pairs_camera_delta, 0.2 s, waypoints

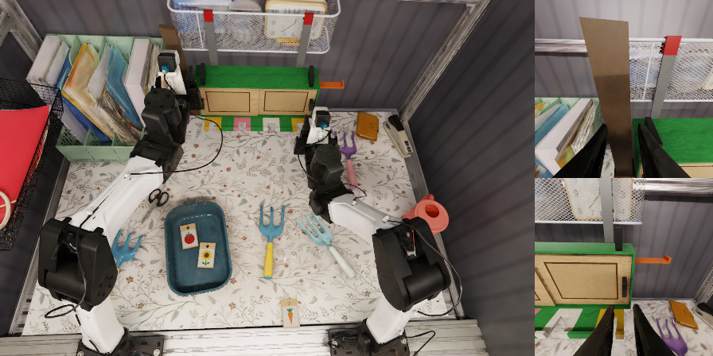R 118 -154 837, -3 -89 46, 100 0 6, 23. L -205 -253 750, -1 -90 44, 100 1 4, 41. Camera 908, 5 -46 -89

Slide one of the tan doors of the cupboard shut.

R: rotation rx=-0.1 ry=+0.0 rz=+0.0 grip=-1 | L: position x=+2 y=+7 z=+7 rotation rx=-1.6 ry=-0.3 rz=+0.0 grip=+1
